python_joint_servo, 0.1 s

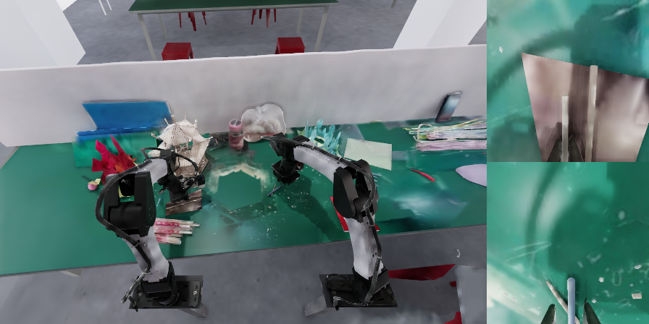R joints 28 129 107 -63 1 79, 406 -97 44, 9 4 -100, -78 -62 -9, 18. L joints 5 109 70 -49 13 76, 348 307 17, 6 -21 -98, -95 -32 1, 4. Camera -117 60 825, 63 1 -78, 0 -100 -1
right.servo_j([0.486, 2.244, 1.866, -1.107, 0.015, 1.385])
right.gripper.move(0.018)
left.servo_j([0.092, 1.910, 1.227, -0.856, 0.229, 1.333])
left.gripper.move(0.004)

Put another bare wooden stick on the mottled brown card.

right.servo_j([0.503, 2.244, 1.854, -1.099, 0.024, 1.389])
right.gripper.move(0.019)
left.gripper.move(0.000)
